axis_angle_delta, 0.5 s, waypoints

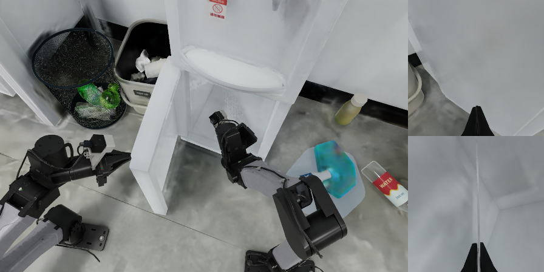R 392 -154 105, 87 -14 -47, 29 -61 74, 3. L 181 138 239, 49 -84 -25, -87 -50 0, 0. Camera -98 -93 939, 47 6 -88, 15 -99 1

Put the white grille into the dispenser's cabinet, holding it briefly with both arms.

right position: -0.2 -1.2 -2.9; rotation: -0.62 0.73 -0.28 2.8; gripper: 0.0
left position: -0.2 -0.1 0.1; rotation: -0.37 -0.23 -0.90 0.8
